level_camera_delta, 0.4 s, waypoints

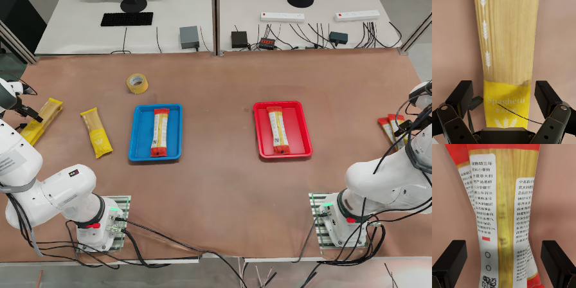R 901 1000 526, 0 100 0, 99 0 -11, 82. L -971 998 650, 0 100 1, 94 0 -35, 82. Camera 1073, -2 90 44, 100 2 0

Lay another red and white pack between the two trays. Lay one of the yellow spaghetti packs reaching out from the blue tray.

R498514499500500500501 L502516497500500500501
